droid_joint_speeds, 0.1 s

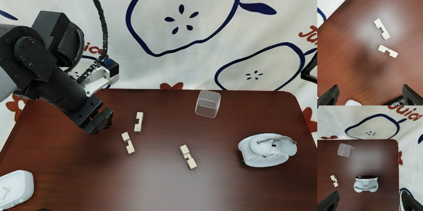R joints -12 77 98 -83 -7 -11, 280 -270 314, 49 1 -87, 2 -100 0, 93. L joints -8 77 71 -71 3 28, 259 188 175, 20 -7 -98, -58 -81 -5, 93. Camera 56 2 552, 52 7 -85, 8 -100 -4

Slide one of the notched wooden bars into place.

[0.00, 0.00, 0.00, 0.00, 0.00, 0.00, 0.00, -0.33, 0.22, -0.22, 0.21, -0.06, 0.20, 0.00]
